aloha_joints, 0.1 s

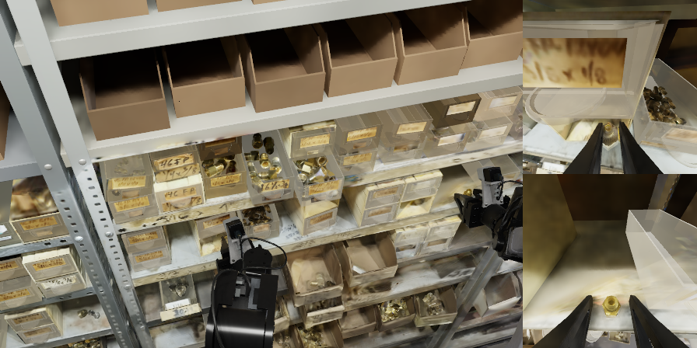R joints -33 117 53 41 -31 -13, 468 -447 18, 94 0 -34, 0 -100 -1, 50. L joints -21 115 41 61 -27 -8, 473 158 35, 97 12 -20, 13 -99 2, 23. Camera -183 255 979, 65 -17 -74, -25 -97 0
[-0.364, 2.016, 0.722, 1.068, -0.479, -0.143, 0.25, -0.577, 2.044, 0.919, 0.717, -0.536, -0.231, 0.55]

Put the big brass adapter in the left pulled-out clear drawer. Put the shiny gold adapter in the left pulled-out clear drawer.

[-0.346, 2.022, 0.721, 1.072, -0.451, -0.131, 0.25, -0.577, 2.044, 0.920, 0.717, -0.536, -0.231, 0.54]
